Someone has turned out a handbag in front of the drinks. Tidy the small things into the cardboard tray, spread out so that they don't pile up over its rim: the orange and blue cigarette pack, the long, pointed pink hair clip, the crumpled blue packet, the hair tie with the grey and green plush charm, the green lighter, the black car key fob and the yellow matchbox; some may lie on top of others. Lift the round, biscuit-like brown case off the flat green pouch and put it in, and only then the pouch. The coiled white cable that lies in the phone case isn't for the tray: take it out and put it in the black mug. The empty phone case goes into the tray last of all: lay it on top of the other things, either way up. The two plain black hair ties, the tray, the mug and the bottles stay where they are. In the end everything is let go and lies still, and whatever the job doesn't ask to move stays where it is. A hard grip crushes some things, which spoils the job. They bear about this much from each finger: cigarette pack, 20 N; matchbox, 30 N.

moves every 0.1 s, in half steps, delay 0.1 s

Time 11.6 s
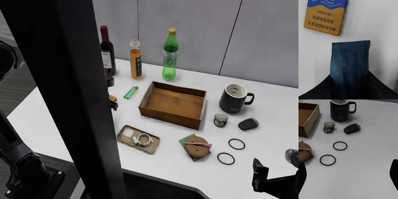C545 R572611310518552584598495481099 L455652382504598517596501472031

L520488511501516502490
L540474524499532502490
L556468534499544504490
L558474533497548505490
L557482531497550505490
L556486529497550505490
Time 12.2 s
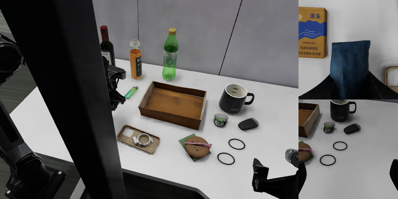C545 R572611310518552584598495481099 L464646388507598517587502450031

L556490529497550505490
L557492531498550507490
L557494531499550504490
L557498531499550504490
L557502531499550504490
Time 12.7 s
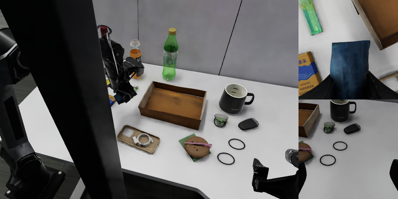C545 R572611310518552584598495481099 L477643396511599513564504423031

L557504531499550504490
L557506531501550504490
L557506531501550504490
L558506533501550502490
L558506533501550502490
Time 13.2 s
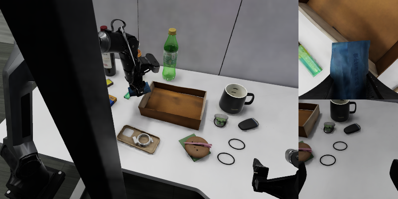C545 R572611310518552584598495481099 L489642404514599511534506406031

L557506531501550502490
L557508531503550503490
L556510529504548501490
L556512529508546498490
L555518530509546495490
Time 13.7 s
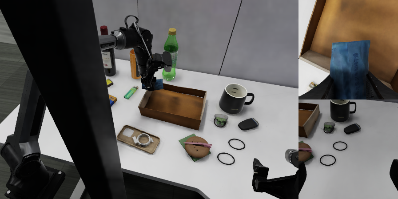C545 R572611310518552584598495481099 L502642411517598508500509400030

L555522532509546495490
L547540526508540498490
L537552518504530501490
L524550510501520502490
L514548504499510502490
